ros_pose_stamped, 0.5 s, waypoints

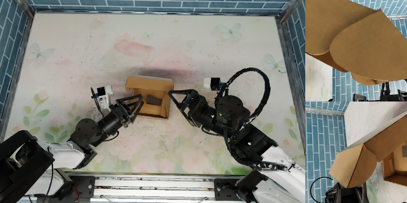R 250 -62 202, 57 74 -36, -9 -38 -92, 81. L 259 53 166, 65 -76 4, -5 2 100, 50. Camera 0 9 839, 36 0 -93, 2 -100 0
right_pose: {position: {x: 0.2496, y: -0.0619, z: 0.2019}, orientation: {x: -0.799, y: 0.203, z: -0.225, w: 0.520}}
right_gripper: {position: 0.0812}
left_pose: {position: {x: 0.2591, y: 0.0528, z: 0.1663}, orientation: {x: 0.651, y: 0.233, z: 0.259, w: 0.674}}
left_gripper: {position: 0.0495}

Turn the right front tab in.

right_pose: {position: {x: 0.2417, y: -0.1069, z: 0.1446}, orientation: {x: -0.868, y: 0.160, z: -0.202, w: 0.425}}
right_gripper: {position: 0.0698}
left_pose: {position: {x: 0.2478, y: 0.0551, z: 0.1618}, orientation: {x: 0.685, y: 0.292, z: 0.191, w: 0.639}}
left_gripper: {position: 0.0504}
